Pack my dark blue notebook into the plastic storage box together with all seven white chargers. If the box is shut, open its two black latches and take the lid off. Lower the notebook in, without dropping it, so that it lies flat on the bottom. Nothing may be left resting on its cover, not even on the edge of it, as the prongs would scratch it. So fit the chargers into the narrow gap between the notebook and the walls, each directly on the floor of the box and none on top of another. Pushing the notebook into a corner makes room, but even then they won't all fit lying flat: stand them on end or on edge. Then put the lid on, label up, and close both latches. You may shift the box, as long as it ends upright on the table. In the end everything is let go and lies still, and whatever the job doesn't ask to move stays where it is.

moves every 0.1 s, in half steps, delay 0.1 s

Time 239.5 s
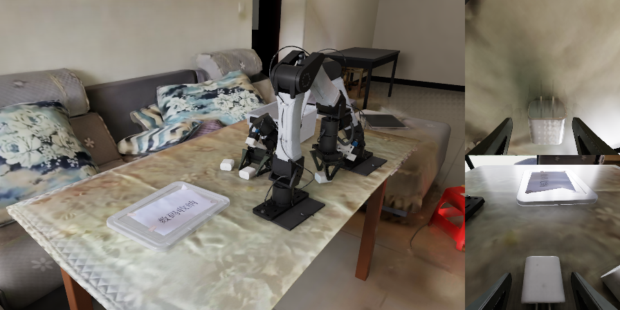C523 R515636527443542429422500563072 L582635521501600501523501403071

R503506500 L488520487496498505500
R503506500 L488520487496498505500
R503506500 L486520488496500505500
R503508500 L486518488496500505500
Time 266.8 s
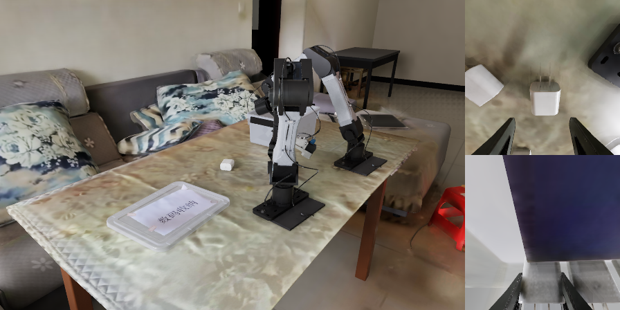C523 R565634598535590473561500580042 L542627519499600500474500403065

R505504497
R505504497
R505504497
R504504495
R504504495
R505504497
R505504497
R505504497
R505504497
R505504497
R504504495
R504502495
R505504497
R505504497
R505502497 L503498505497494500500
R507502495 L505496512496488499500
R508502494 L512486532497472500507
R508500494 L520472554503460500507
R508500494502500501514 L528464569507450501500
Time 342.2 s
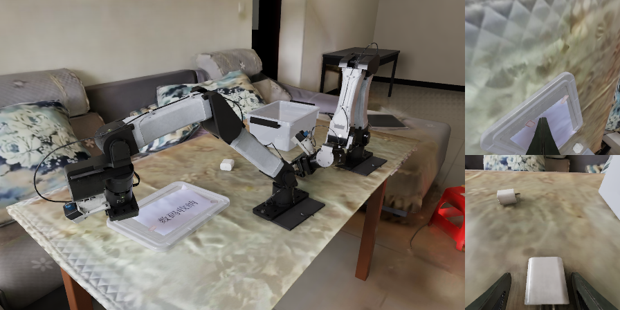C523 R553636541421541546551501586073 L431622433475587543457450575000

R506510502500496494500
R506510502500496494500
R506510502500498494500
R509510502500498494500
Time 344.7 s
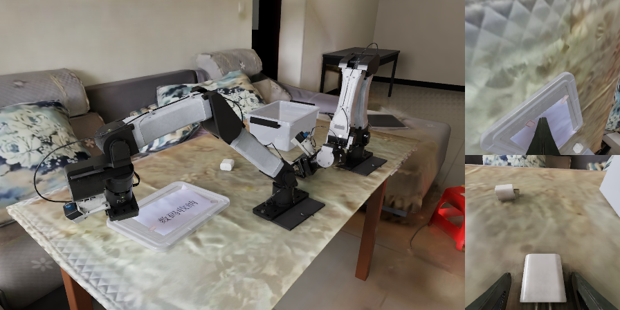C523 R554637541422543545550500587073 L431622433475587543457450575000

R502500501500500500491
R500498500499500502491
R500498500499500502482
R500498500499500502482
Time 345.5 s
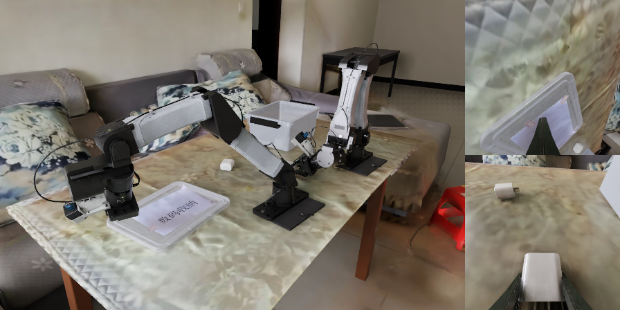C523 R554638541422543545549499587042 L431622433475587543457450575000

R500498500499500502491
R500498500500500500491
R500498500500500500491
hold
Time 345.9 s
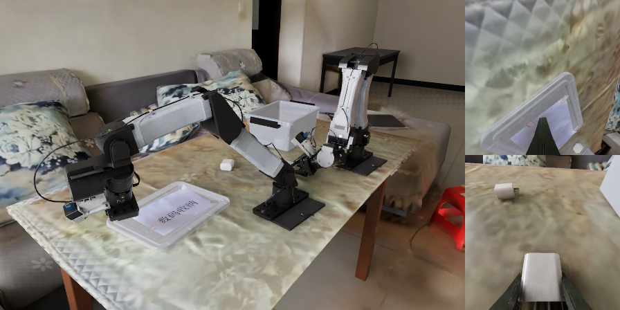C523 R554638541422543545549499587042 L431622433475587543457450575000

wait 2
R497488497499500502490
R497480495497500503490
R494454492
R491434489496502505490
R485410484491502508490
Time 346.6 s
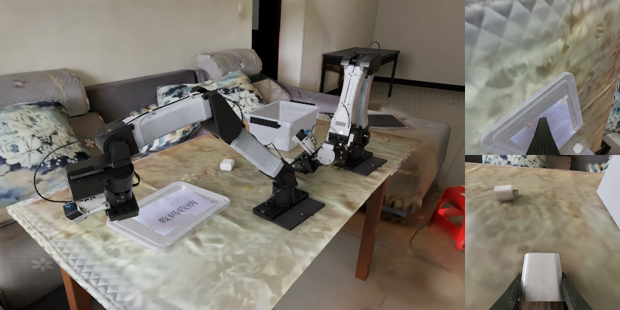C523 R555633543423544546549496587042 L431622433475587543457450575000

R480396480487502510490
R478378489486506504490
R473364495484512500490
R462364502478518495490
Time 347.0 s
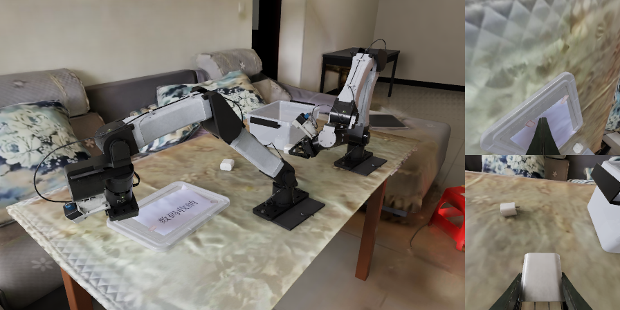C523 R554616544425547547551495586042 L431622433475587543457450575000

R457372508471524491490
R454400516469528484490
R456422518466530481490
R459444520464532480490
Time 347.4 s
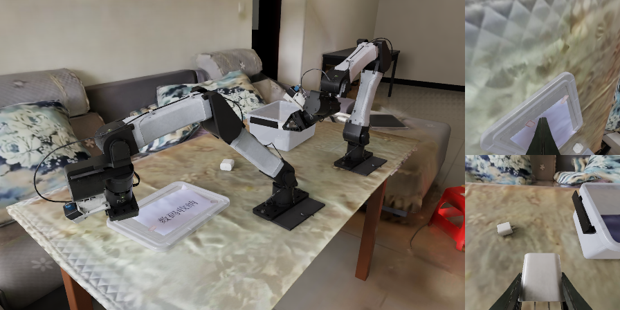C523 R548596549438558553564499577042 L431622433475587543457450575000

R461458522464532480490
R462466523462532483490
R465468523460534485490
R468474525460534485490
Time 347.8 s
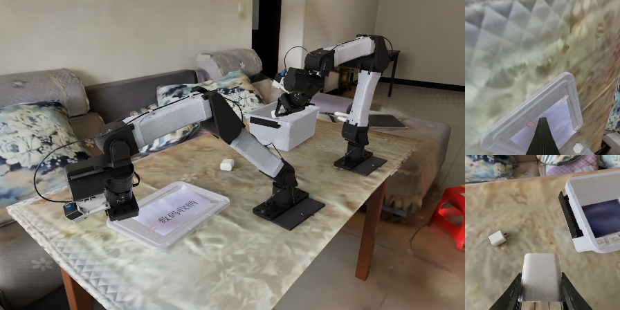C523 R543589556457573552578501563042 L431622433475587543457450575000

R469476527459534486490
R471480528459534489490
R473480529461534490490
R475482529460536492490
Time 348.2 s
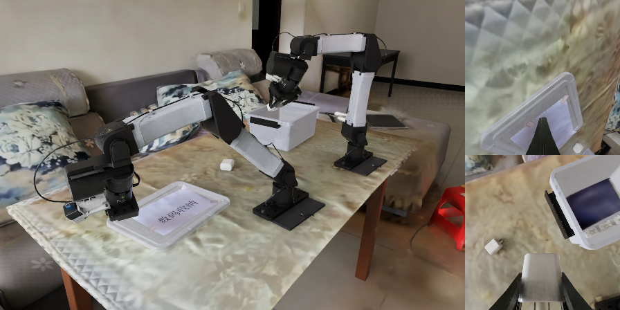C523 R540585564473585545589503546042 L431622433475587543457450575000

R477484530458536493490
R478486532459536496490
R480486530460536497490
R481488531461536503490
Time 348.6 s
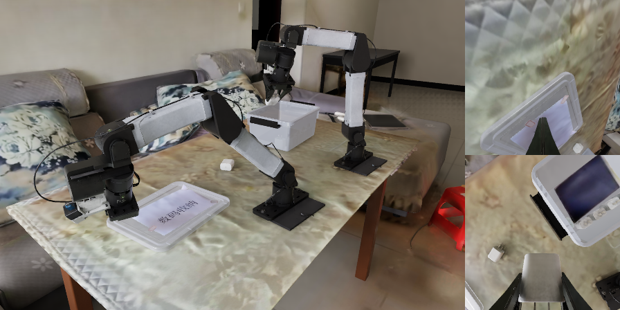C523 R539582572486594532596505527042 L431622433475587543457450575000

R481488531460536510490
R486488532459536515490
R487486534460534519490
R490486533460534519490
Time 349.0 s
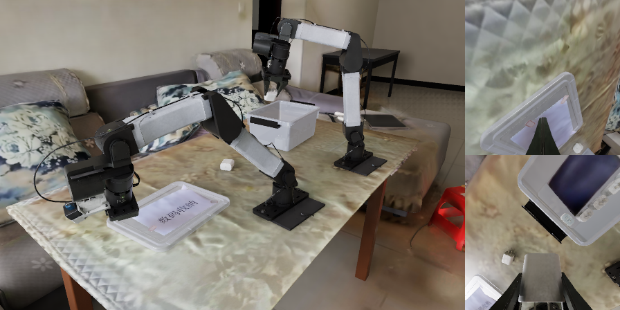C523 R539580581485597518599514506042 L431622433475587543457450575000

R490484533462534520490
R490482536462534523490
R489486538461534524490
R489490541459534523490
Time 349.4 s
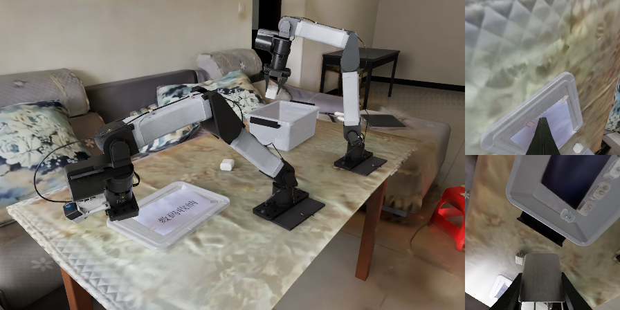C523 R540579590480598504596521483042 L431622433475587543457450575000

R492496540458534519490
R492506540456532515490
R489516541456532512490
R489532535454530505490
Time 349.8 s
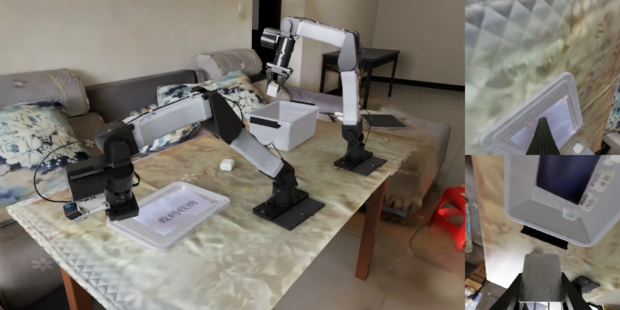C523 R542580599473596491590522461042 L431622433475587543457450575000

R492540530452528498490
R493558520454524495490
R491564513463520494490
R492562503468514494490
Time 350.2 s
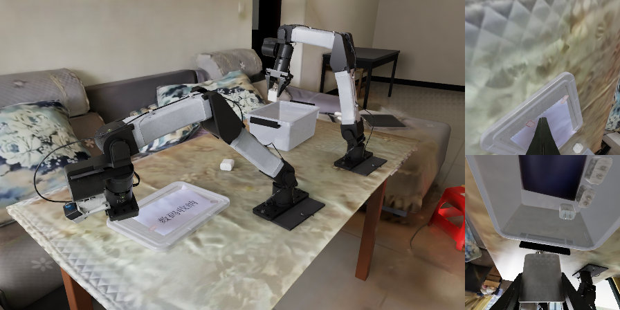C523 R544588605474594477584510446042 L431622433475587543457450575000

R490552499474512496490
R487548500480508499490
R487542497484508500490
R488540495486506498490
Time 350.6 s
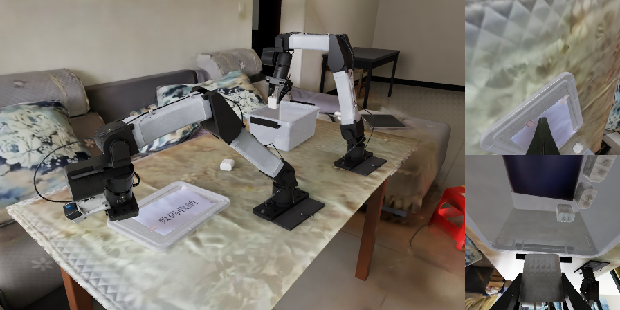C523 R544595605475592471582505444042 L431622433475587543457450575000

R491536495487506500490
R490532497488506498490
R491528495488506498490
R490526497490506499490
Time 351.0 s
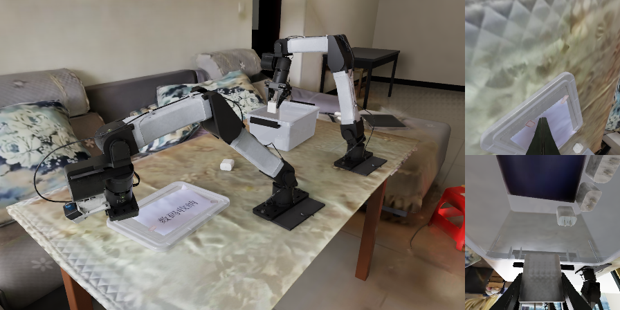C523 R543599605475592470582504443042 L431622433475587543457450575000

R491530495490506499490
R491524495490506499490
R492516494490506499490
R491510495492504501490
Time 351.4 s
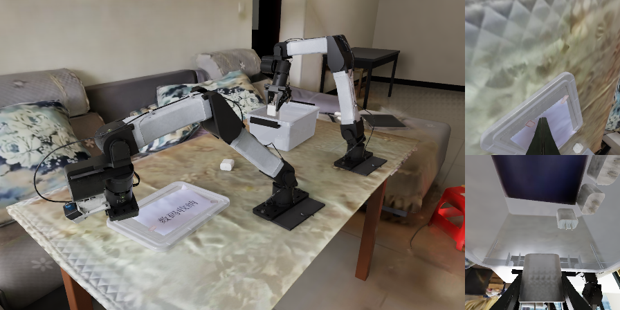C523 R543601605475592469582503442042 L431622433475587543457450575000

R491510495492504501490
R490508497492504501490
R491508495492504501490
R490508497492504501490
R491508495492504501490
R490508497492504501490
R491508495492504501490
R490508497492504501490
R491508495492504501490
R490508497492504501490
R490508497492504501490
R487530491492504501490
R483552489492504501490
R489548485490504499490
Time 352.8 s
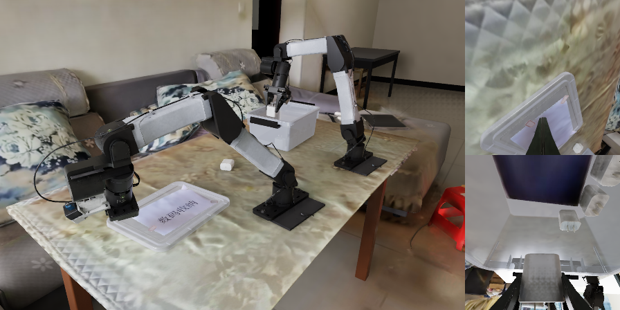C523 R543605606474592470581504442042 L431622433475587543457450575000

R489542482490504499490
R484540481492504501490
R487532481490504499490
R490528481490502499490
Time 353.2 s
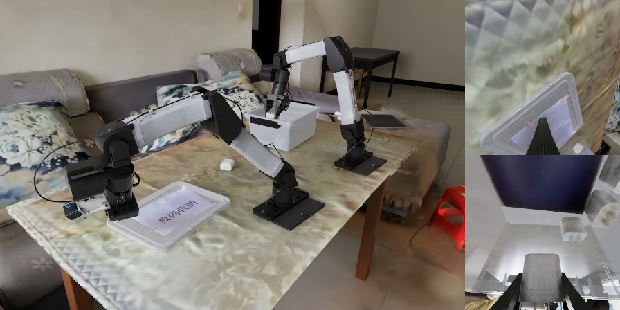C523 R543612605475592470581503441042 L431622433475587543457450575000

R486528485492502501490
R489528485492502501490
R489526485490502499490
R489524485490502499490
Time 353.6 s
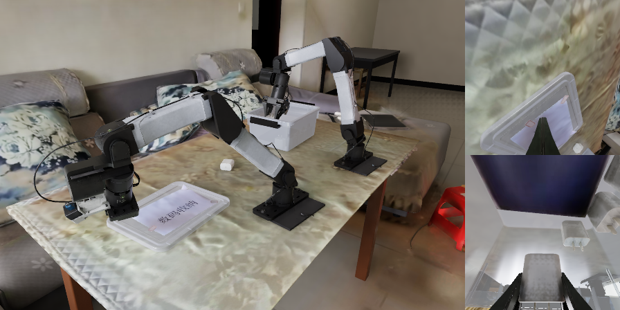C523 R542615605474592470581503441042 L431622433475587543457450575000

R488526487490502499490
R490528487488502498490
R492528485488502498490
R490528487488502498490
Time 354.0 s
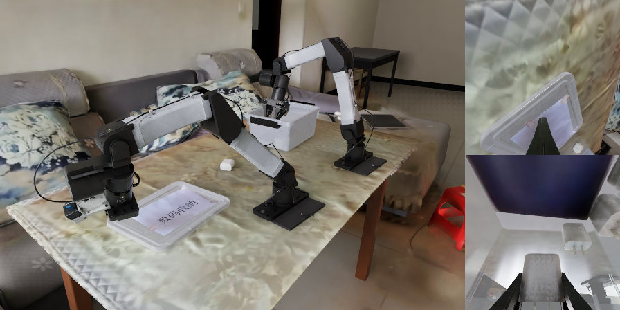C523 R542617605474592470581504441042 L431622433475587543457450575000

R490524487490502499490
R490520487491502498490
R490516487491502498490
R490514487491502498490
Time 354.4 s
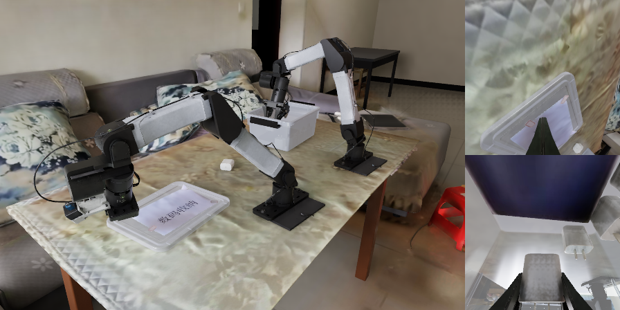C523 R542618604474592470581504441042 L431622433475587543457450575000

R490514487491502498490
R492514488491502498490
R492514488491502498490
R492514488491502498490
R492514488491502498490
R492514488491502498490
R491512489491502498490
R494506492494502500490
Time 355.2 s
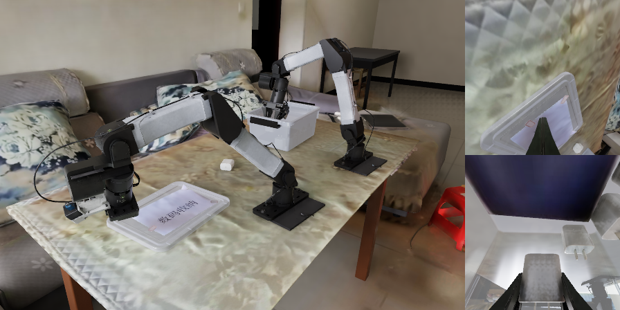C523 R542619603475591468580501440042 L431622433475587543457450575000

R495502496
hold
hold
hold
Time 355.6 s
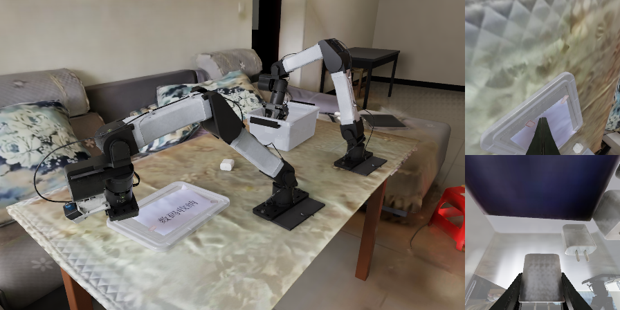C523 R541620603474591467580500440042 L431622433475587543457450575000

hold
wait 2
R498502499
R497506497
R497516495
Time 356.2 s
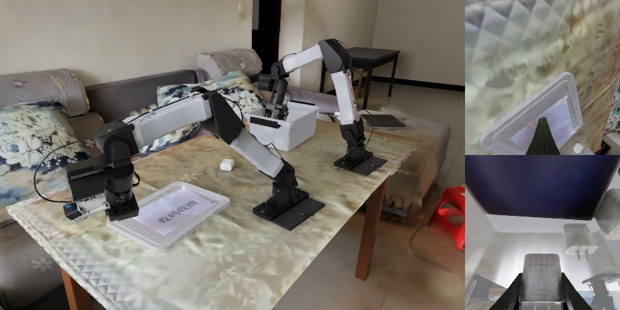C523 R541620603474591467580501440042 L431622433475587543457450575000

R494526492
R495532490
R495534490
R498536490
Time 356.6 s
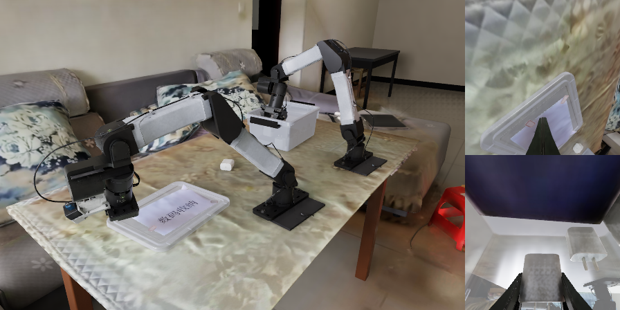C523 R539624602473591468580503440042 L431622433475587543457450575000

R499536492
R502532494
R502530494
R505528494
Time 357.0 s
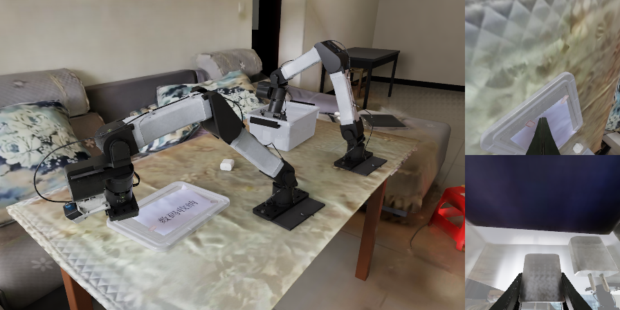C523 R539629601473591468580502440042 L431622433475587543457450575000

R505526494
R507520495
R507520495
R507520495
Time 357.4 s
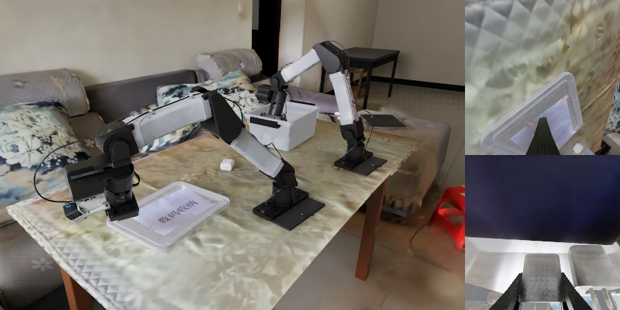C523 R540632601473591468580502440042 L431622433475587543457450575000

R508518497
R507516498
R507514498
R504512498
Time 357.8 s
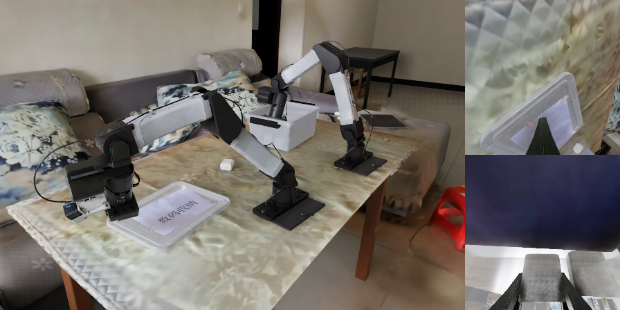C523 R541634600474591468580502440042 L431622433475587543457450575000

R504508498
R503506500
R503506500
R503506500
R503506500
R503506500
R503506500
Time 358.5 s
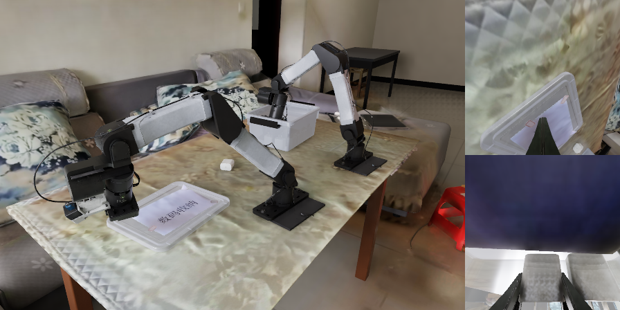C523 R541634600474591468580501440042 L431622433475587543457450575000

R502504501
R503504500
R503504500
R503504500
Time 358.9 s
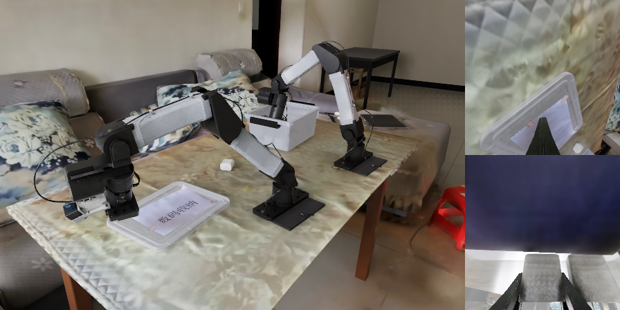C523 R541634600473590467579501439042 L431622433475587543457450575000

R503504500
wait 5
R503504500498498499514
R503504500498500499510
R502502501501500498506
R499492504
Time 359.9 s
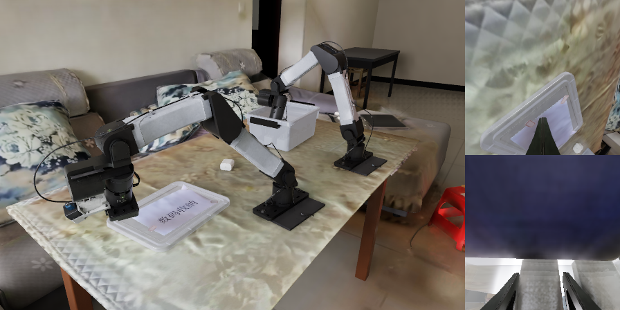C523 R541636600475590465580499440052 L431622433475587543457450575000

R496488505
R496488505
R496488505
R496488505
R492480509
R490470512505500504500
R486454517508500506500
R482438521509500508500
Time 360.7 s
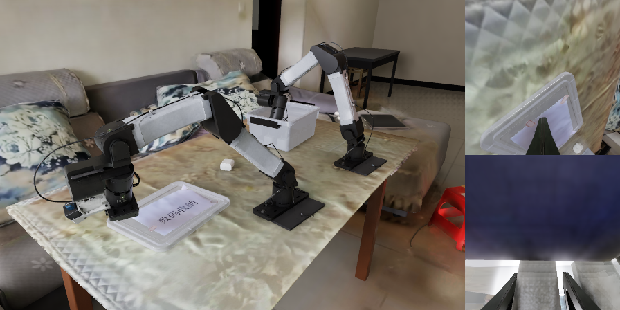C523 R542635599476590464580498440052 L431622433475587543457450575000

R482424527509500511500
R484412531511500512500
R489394535512500513500
R493378542514500515500
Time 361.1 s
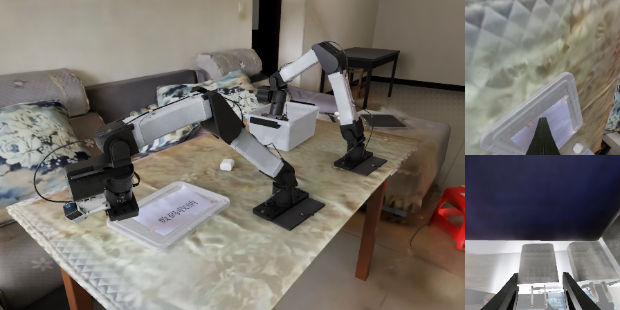C523 R542628600478590462580495441052 L431622433475587543457450575000

R497368547515500516500
R499366547515500516500
R501368543514498515500
R502370538512496513500
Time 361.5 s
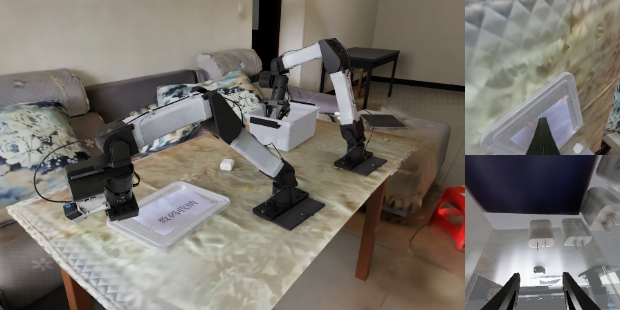C523 R544611604477590462580495440052 L431622433475587543457450575000

R489376528516486519500
R480386517516476524500
R472414505516466527500
R467436498517462530500
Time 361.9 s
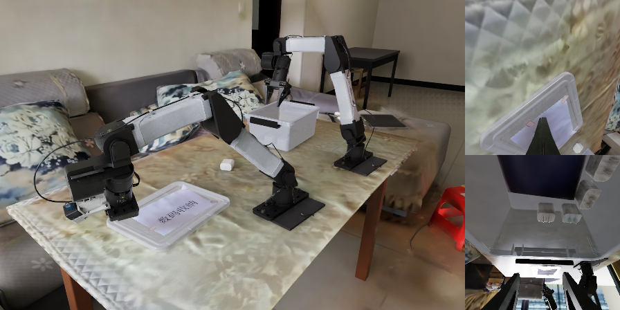C523 R543593607473590466585506447052 L431622433475587543457450575000

R465456491515458531500
R463460484517454533500
R462462480515452534500
R460464482515452534500
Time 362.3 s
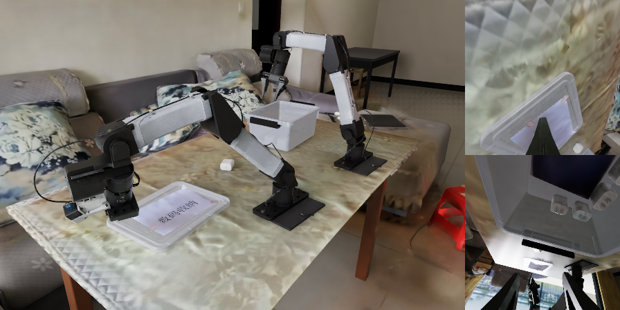C523 R538589605468588465592520466052 L431622433475587543457450575000

R462466480515452534500
R462470480515452534500
R460472479515450534500
R457472479517450536500
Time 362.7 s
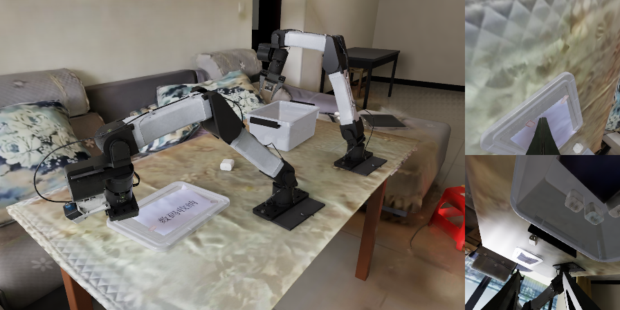C523 R534587601465586462594534489052 L431622433475587543457450575000

R457474479517450536521
R457474479516450537521
R459474481514454536510
R463476482514458533500
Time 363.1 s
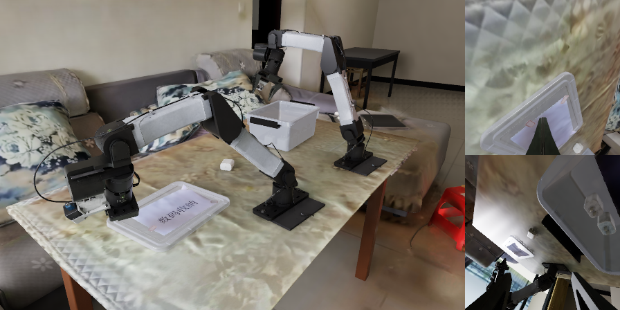C523 R529586598463583458588546513072 L431622433475587543457450575000

R467476483514464530500
R474478491510474525500
R475478492507478522500
R475480492507478522500
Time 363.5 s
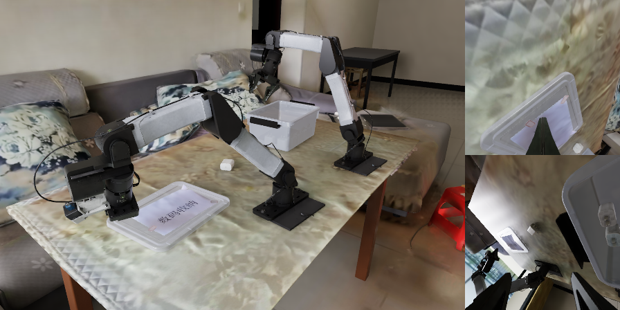C523 R527585596462581456581553527072 L431622433475587543457450575000

R474480488507476522500
R473478485509474523500
R477478491507480519500
R481478494506486518500
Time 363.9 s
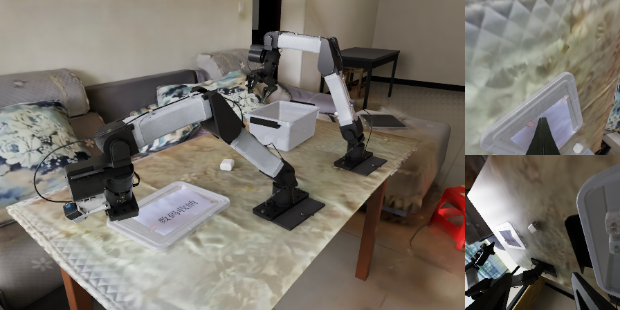C523 R525585594462580453574557536072 L431622433475587543457450575000

R486480498504492514500
R488480498504496511500
R488480498502496510500
R488482498502498510500
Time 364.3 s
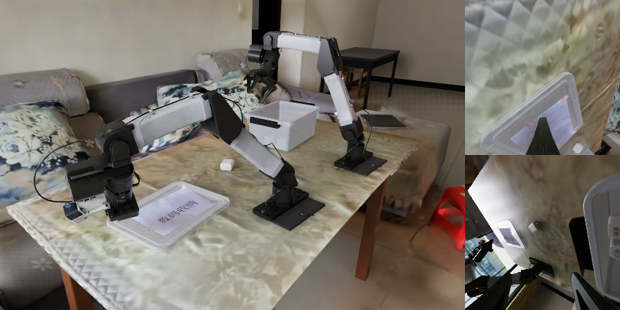C523 R524585594461579453572558538072 L431622433475587543457450575000

R488482498502498510500
R490482497502498510500
R491482498502498507500
R493482496502498507500
R493482496502498507500
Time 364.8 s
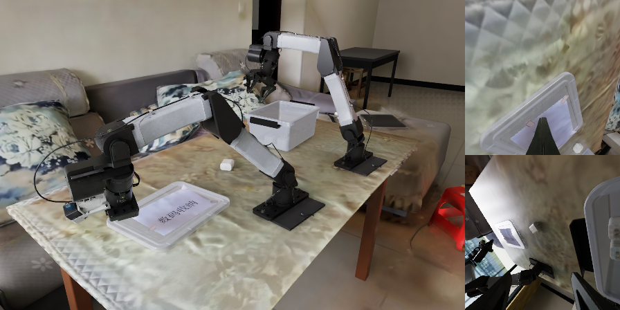C523 R524585594461579453572558539072 L431622433475587543457450575000

R493482496502498507500
R493482496502498507500
R493482496502498507500
R493482496502498507500
R494486498500498506500
R497490497
R498494499
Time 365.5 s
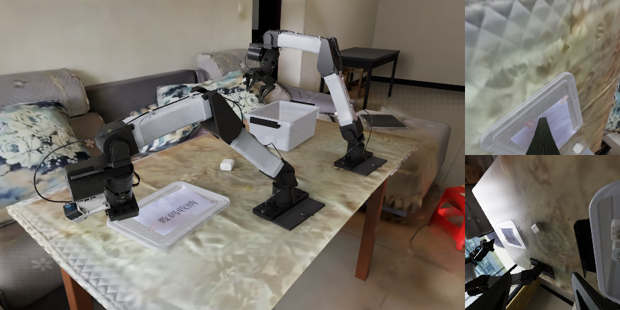C523 R523583594459578453570560539072 L431622433475587543457450575000

hold
hold
hold
hold
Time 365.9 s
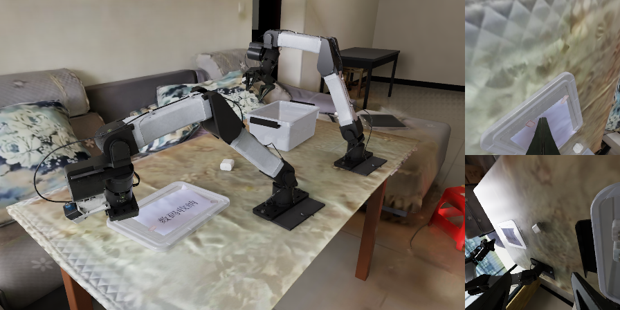C523 R523583594458578454569560540072 L431622433475587543457450575000

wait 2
R492502491503486508500
R483502483507472516500
R477504475507462522500
R474508472508458525500
R474510472508456528500
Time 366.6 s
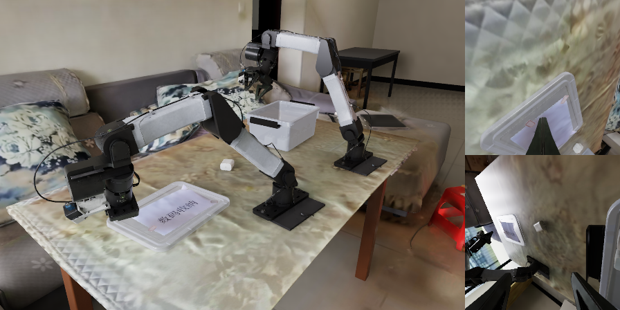C523 R520583590459576450556564552072 L431622433475587543457450575000

R474508472509454529500
R472506471508454531500
R472508471507454532500
R473510469507454532500
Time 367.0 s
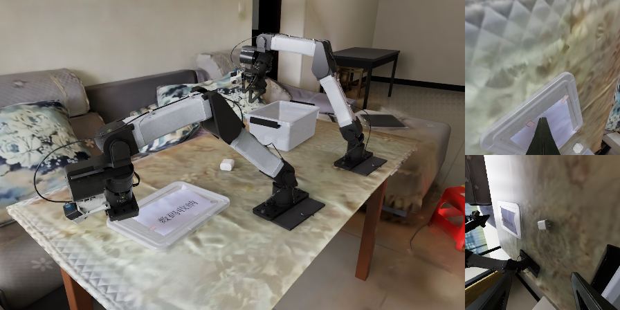C523 R515584586461572443532569565072 L431622433475587543457450575000

R476510469507454532500
R476510466505454534500
R476512466505454534500
R476514466504456535500
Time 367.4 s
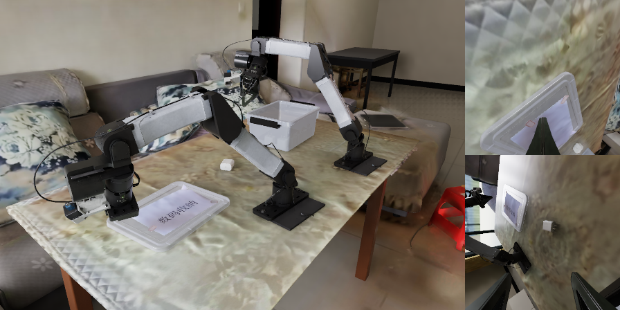C523 R511586581464569437505569572072 L431622433475587543457450575000

R477514465504456535500
R477516465503456537500
R476516466502458538500
R482522466502460538500
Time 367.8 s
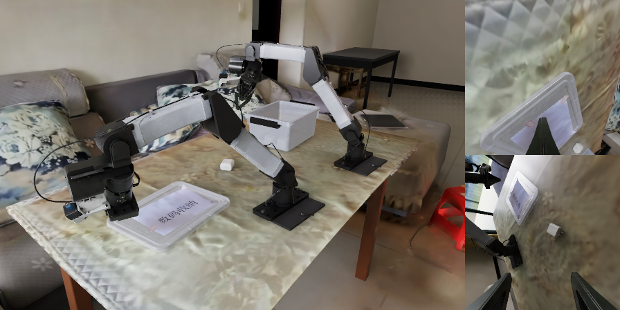C523 R508589575468564431477566572072 L431622433475587543457450575000

R485524466502462538500
R486526464502462538500
R487534463500462537500
R486540464500464537500
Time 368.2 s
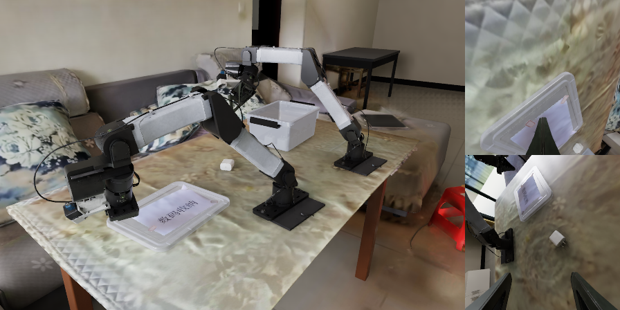C523 R505590569469560426450556566072 L431622433475587543457450575000

R487542466500464537500
R489542464500466537500
R489544464499466538500
R493546462499466538500
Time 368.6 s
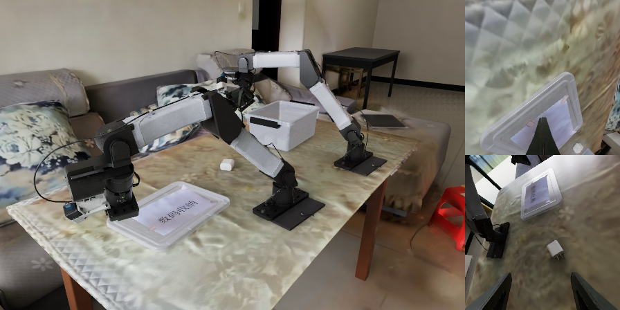C523 R502595564471555422428541556072 L431622433475587543457450575000

R493550462499466538500
R493554462499468538500
R493558462497468537500
R497568463497468537500
